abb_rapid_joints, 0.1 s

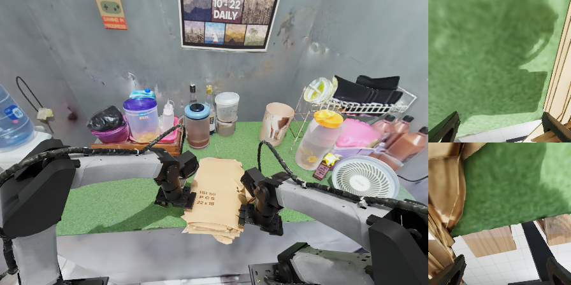R joints 23 69 32 -55 0 41, 140 -251 29, -2 0 -100, -31 -95 1, 92. L joints -50 114 79 -52 5 -36, 230 18 32, -4 -8 -100, -24 -97 9, 92. Camera -83 -65 637, 73 -8 -67, -8 -100 4
T_ROB_R: MoveAbsJ [22.8,68.7,32.1,-54.5,-0.2,40.9], vmax, fine, tool0;
T_ROB_R: g_MoveTo 91.6;
T_ROB_L: MoveAbsJ [-49.6,114.4,78.8,-52.4,4.7,-36.0], vmax, fine, tool0;
T_ROB_L: g_MoveTo 91.7;

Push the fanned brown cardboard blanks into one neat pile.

T_ROB_R: MoveAbsJ [22.9,68.0,32.0,-50.2,-4.7,40.7], vmax, fine, tool0;
T_ROB_R: g_MoveTo 89.1;
T_ROB_L: MoveAbsJ [-49.6,114.5,79.1,-51.9,5.5,-36.1], vmax, fine, tool0;
T_ROB_L: g_MoveTo 89.1;
